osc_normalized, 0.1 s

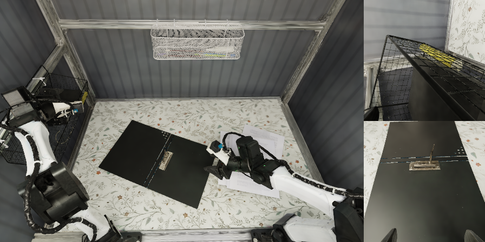R 259 -63 142, 37 75 -55, 89 -45 0, 68. L 437 507 314, 88 -6 -47, -47 -3 -88, 93. Camera -120 61 880, 63 -2 -78, -2 -100 0

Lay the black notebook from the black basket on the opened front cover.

[0.000, 0.000, 0.000, 0.000, 0.000, 0.000, -0.43, 0.031, 0.002, -0.001, 0.053, 0.004, 0.019, -0.41]
